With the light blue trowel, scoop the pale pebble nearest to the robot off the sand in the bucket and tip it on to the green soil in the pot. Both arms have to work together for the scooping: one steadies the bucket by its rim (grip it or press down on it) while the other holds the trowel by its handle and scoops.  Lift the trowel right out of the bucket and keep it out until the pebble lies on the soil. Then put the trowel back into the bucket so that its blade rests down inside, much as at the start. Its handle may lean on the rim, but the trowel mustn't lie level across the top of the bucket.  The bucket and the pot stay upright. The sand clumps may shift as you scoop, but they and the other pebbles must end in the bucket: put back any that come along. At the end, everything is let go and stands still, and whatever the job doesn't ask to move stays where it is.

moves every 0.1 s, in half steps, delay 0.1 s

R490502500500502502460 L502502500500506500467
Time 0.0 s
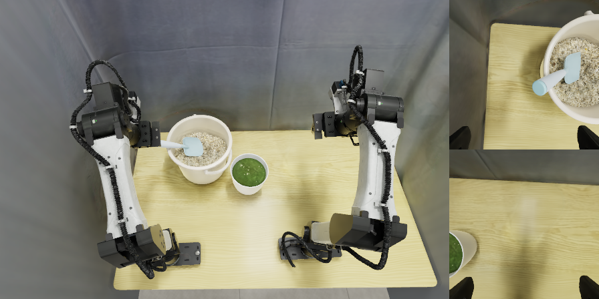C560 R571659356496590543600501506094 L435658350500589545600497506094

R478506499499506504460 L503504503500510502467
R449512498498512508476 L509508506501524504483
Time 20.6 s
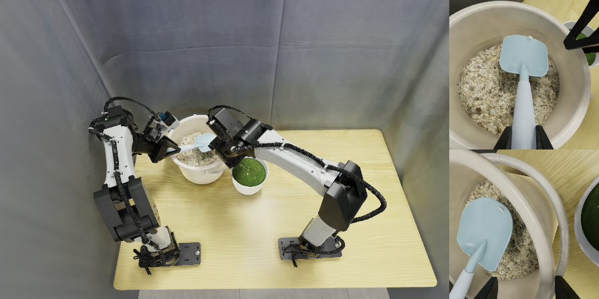C560 R491686353470589533567545441051 L457681356569566528552480417021

R560432459485506500500 L510460492507500487490
R582440461485510500500 L511462490507500487490
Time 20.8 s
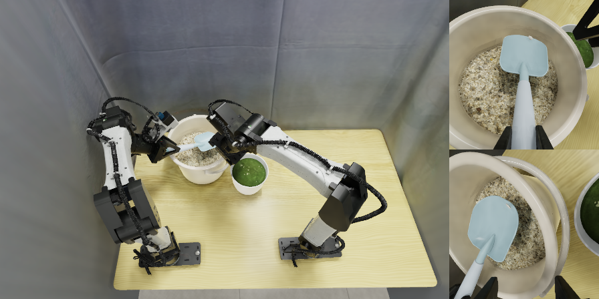C560 R492680352469589533567545441051 L457680355570565529553480417021

R596448462486514499500 L511462490507498487490
R598456463488514499500 L521462483507496487490
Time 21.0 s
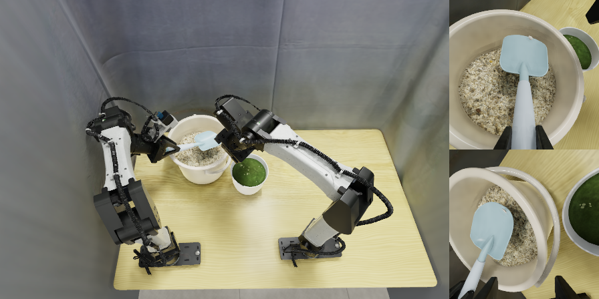C560 R498675352471590534565544438051 L457679355571564530553480417021

R596462464490512500500 L533462475508496485490
R597470467490514500500 L541466469506494485490
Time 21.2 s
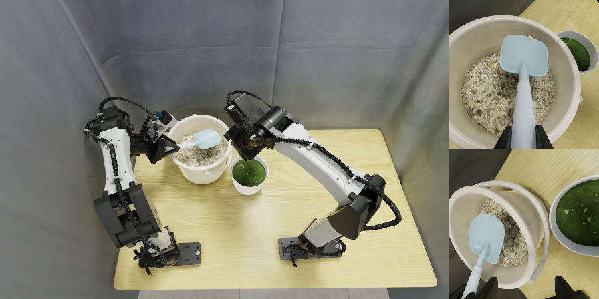C560 R505672351473590535562544435051 L458676354571563532553482417021

R599480467490514500500 L548474465502494484490
R597488467488514499500 L554480466504494484490
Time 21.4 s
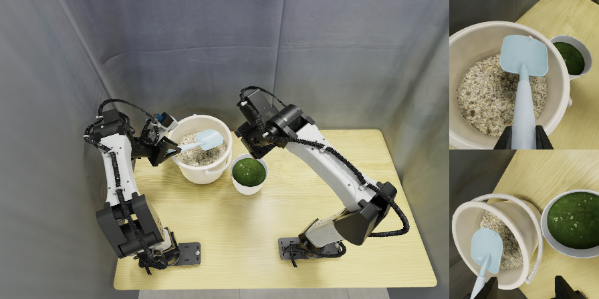C560 R513668352475589538558545432051 L460674351571561534555482418021

R597496467486512499500 L558482467504494484490
R596502464486512499500 L554484466503492486490
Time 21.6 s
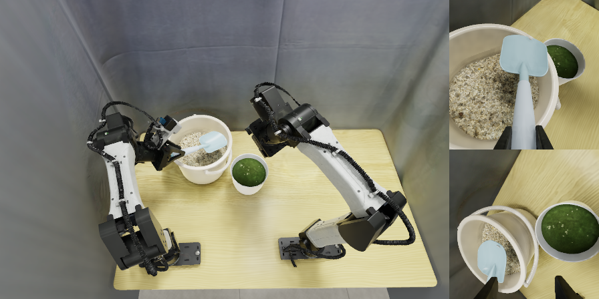C560 R521665352477589540554546430051 L464673347572560535556481419021

R594508464486510499500 L548484467503490488490
R590508463486510499500 L543488468503490488490
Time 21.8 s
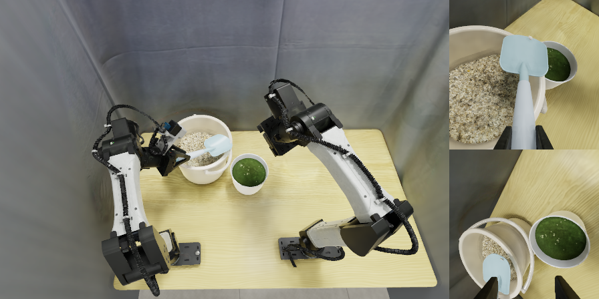C560 R529664352480589541551545427051 L468673343572559537557481420021

R587508464487510501500 L541494459502492490490
R583510465487510501500 L538500454500492494490
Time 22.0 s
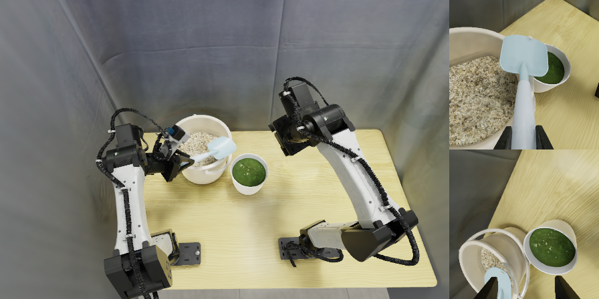C560 R537664352484589543547545424051 L471672339572557539558481421021

R581510467487508503500 L536504447499490496490
R578510468489508503500 L531508450499490498490
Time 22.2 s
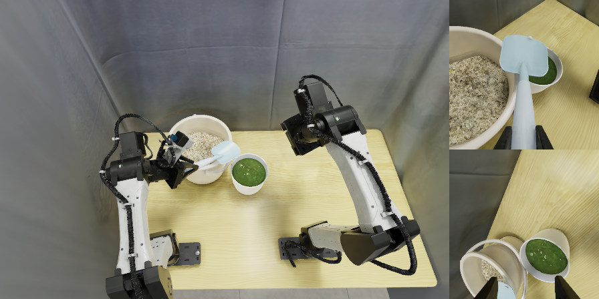C560 R545663352488589543544544422051 L474672333572556540559480422021

R576512469488508505500 L528514453498488500490
R564512468490506506500 L524514463498488500490
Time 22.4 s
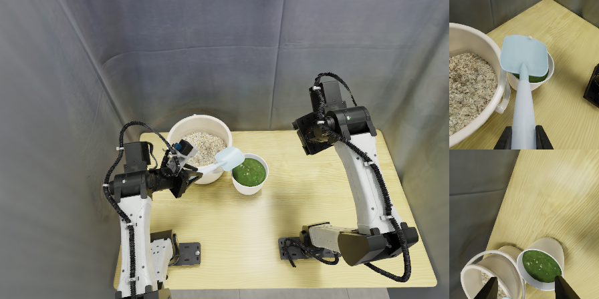C560 R554663352492590544540543419051 L477672327572556541560480422021

R547512468490502506500 L522522479498488501490
R530512470492498508500 L518526492498486501490
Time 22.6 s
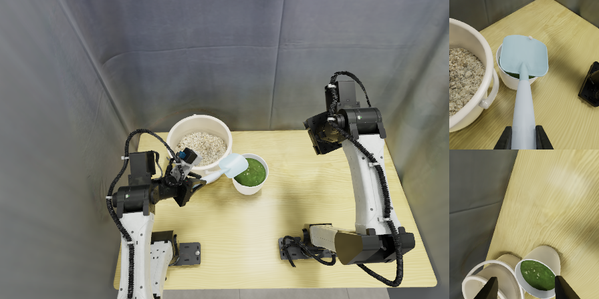C560 R561663352495590544536543417051 L480674322572556542561480423021

R509512471491496510500 L515538506500486502490
R494510474493494511500 L511540513501484502490
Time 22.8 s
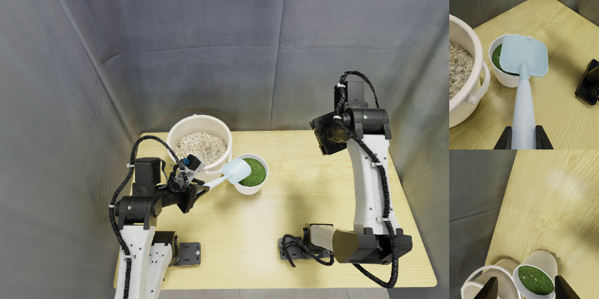C560 R565663352496590544535542416051 L482676319571557541561479423021

R482510475493492511500 L507528522506486501490
R482510475493494511500 L506518526508486500490
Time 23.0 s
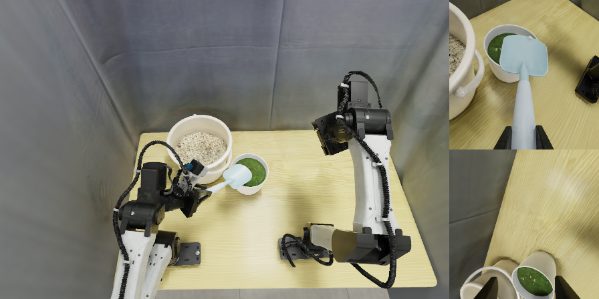C560 R566663352496590544536542417051 L483681317570559540562477425021

R482510475493496511500 L505512530511488499490
R484510475493498513500 L506512526511490499490
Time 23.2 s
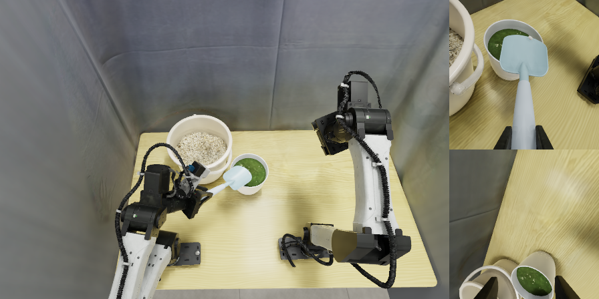C560 R566663351495590543537542417051 L483684317569560541564477427021

R485508478493498511500 L506508524513492499490
R491506485494500507500 L506502524513494499490
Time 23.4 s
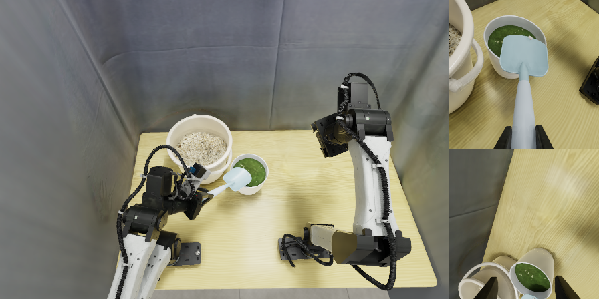C560 R565664350493590542537542417051 L484686317568560542565477428021

R494504492 L506502524513494499490
R499504498 L506502524513494499490
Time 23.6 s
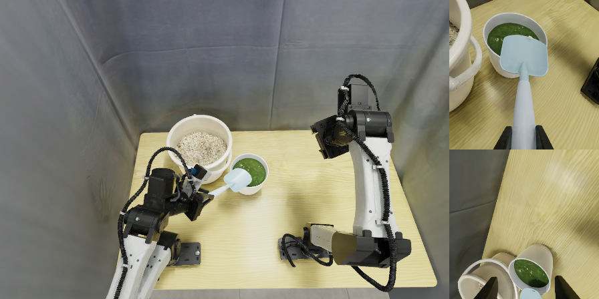C560 R564664349491591541536541416051 L484687317568560542565477428021

L507502522513494499490
L507496522513496497490
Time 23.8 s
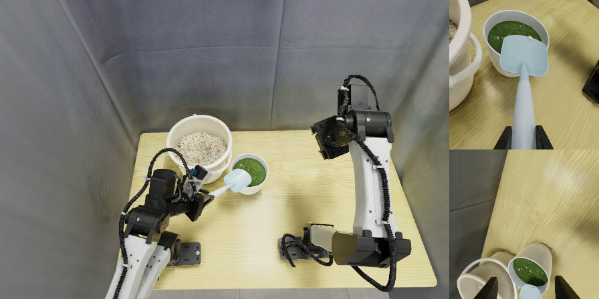C560 R564664348491591540536541416051 L484689317567561542566477428021

L504488524515496498490
L504484526515496498490
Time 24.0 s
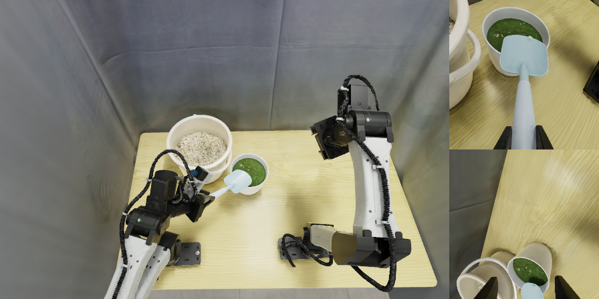C560 R564665348491591540536541416051 L484690317567561542566477428021

L504484524515496498490
L504484524513496497490
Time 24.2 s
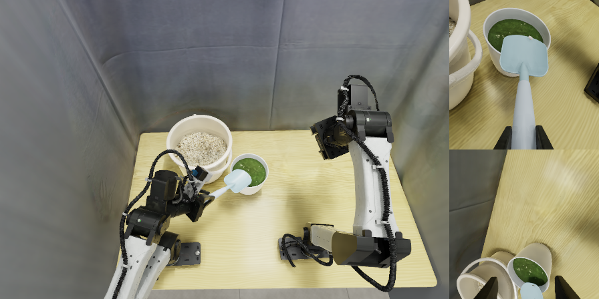C560 R564665348491591540536541416051 L484690317567561543566477429021

L505486522513498497490
L503486519511498497490
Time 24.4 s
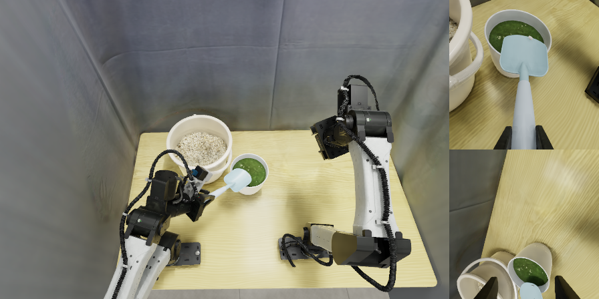C560 R564665348491591540536541416051 L484690318567560544566478429021

L502488515509498498490
L501492511506498500490
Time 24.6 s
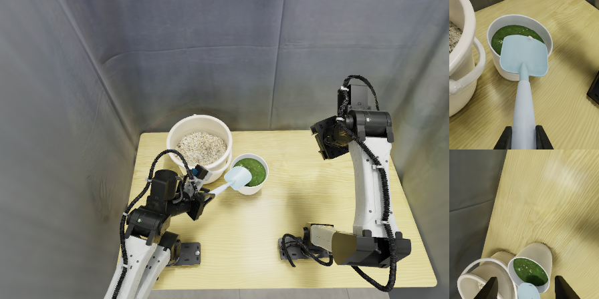C560 R564665348491591540536541416051 L485689319567559545567479428021

L502496507
L501498502
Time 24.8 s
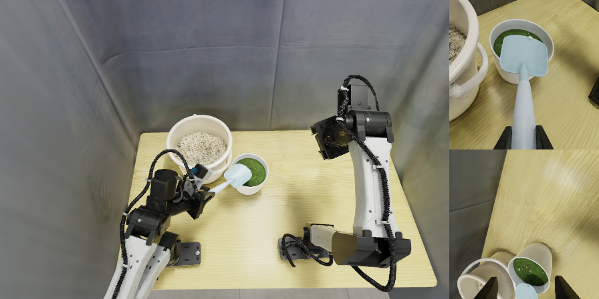C560 R564665348491591540536541416051 L485688320567557547567480428021

hold
hold
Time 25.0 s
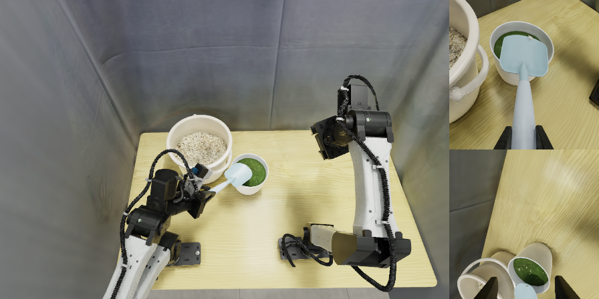C560 R564665348491591540536541416051 L485688320567557547567481428021

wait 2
L502504500497502503490
L504504501494502507490
L507506504488502514490
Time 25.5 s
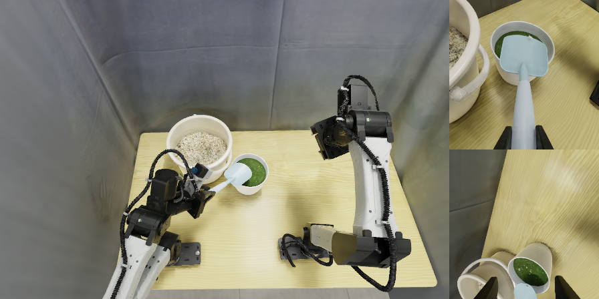C560 R564665348491591540536541416051 L485688320567558547567481428021

L509502506485502517490
L509486513484500523490
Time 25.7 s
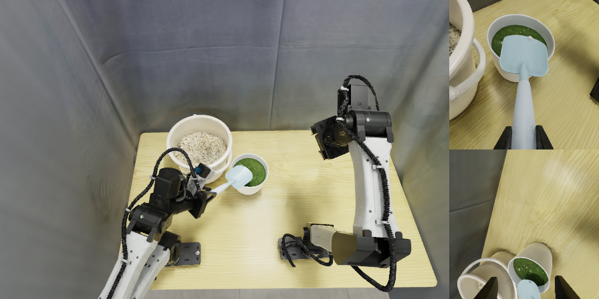C560 R564665348491591540536541416051 L486690320565562544566481428021

L507476514482496524490
L507470512478496530490
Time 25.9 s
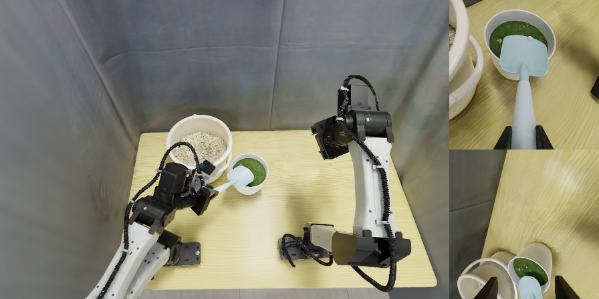C560 R564665348491591540536541416051 L488689322563566541566481428021

L506472510473494532490
L504472509470494536490
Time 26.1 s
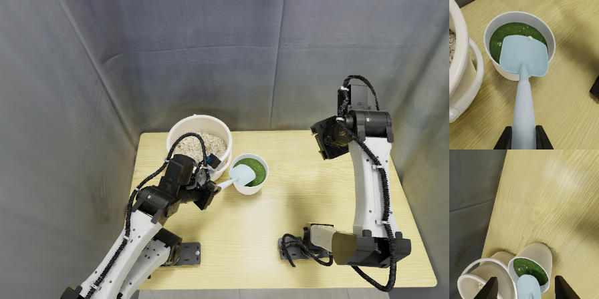C560 R564665348491591540536541416051 L490686324559572537567482428021

L502472509468494537490
L502470507467494539490
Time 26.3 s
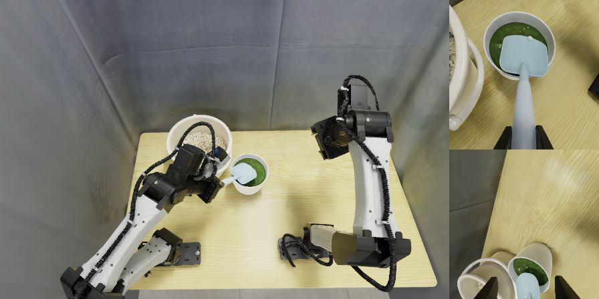C560 R564665348491591540536541416051 L492683326553578533569483429021

L505470505465494541490
L504472501465496541490
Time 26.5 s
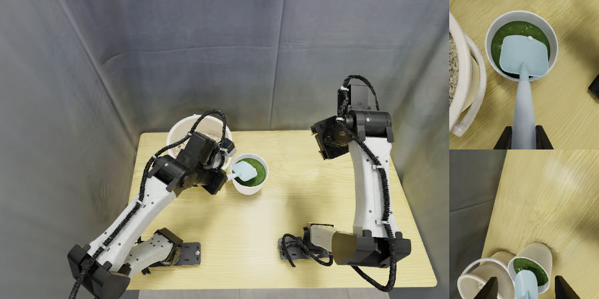C560 R564665348491591540536541416051 L495680329546584527570484431021

L500476500465496541490
L492488492468496537490
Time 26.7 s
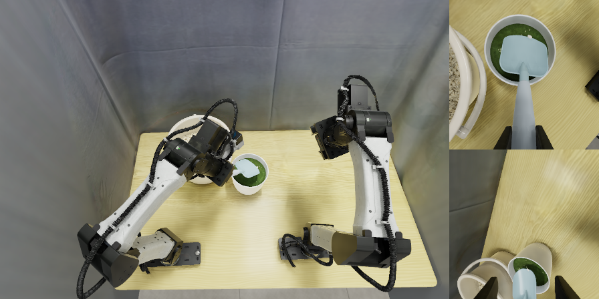C560 R564665348491591540536541416051 L498676332540589522572485432021

L484496484471496532490
L475502475477496525490
